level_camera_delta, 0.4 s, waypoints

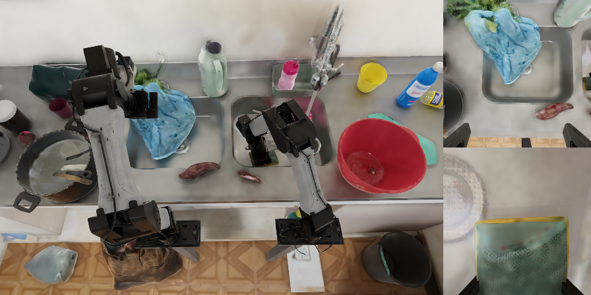R 161 1015 483, 30 95 3, 16 -2 -99, 65. L -240 580 428, -2 87 50, 100 1 2, 95. Camera 1037, -1 89 47, 100 2 0

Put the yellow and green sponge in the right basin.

R503500497499500499493 L500500500
